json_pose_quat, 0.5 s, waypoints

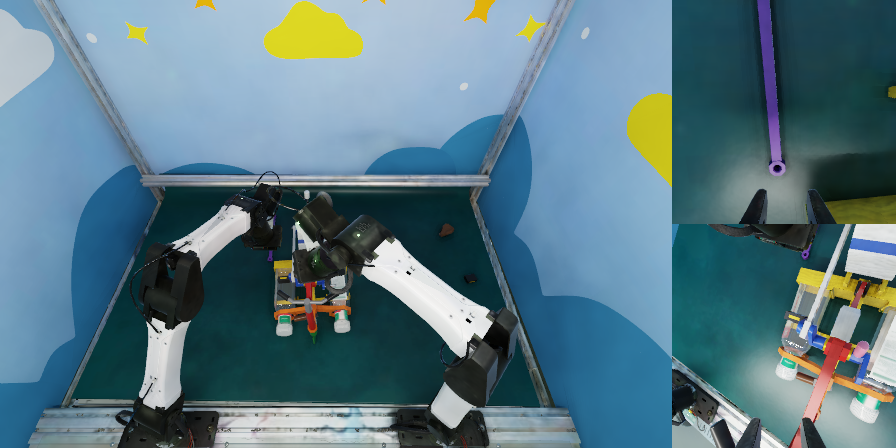R 263 5 251, 24 46 -85, 38 -85 -36, 24. L 462 133 65, 25 -3 -97, -2 -100 2, 25. Camera -99 -61 871, 63 -1 -78, -1 -100 0
{"right": {"position": [0.263, 0.005, 0.251], "rotation": [0.217, -0.949, -0.163, -0.161], "gripper": 0.024}, "left": {"position": [0.462, 0.133, 0.065], "rotation": [0.013, 0.992, -0.007, 0.124], "gripper": 0.025}}

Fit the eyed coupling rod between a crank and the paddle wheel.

{"right": {"rotation": [0.216, -0.949, -0.163, -0.160]}, "left": {"position": [0.466, 0.140, 0.050], "rotation": [-0.004, 0.991, 0.023, 0.129]}}
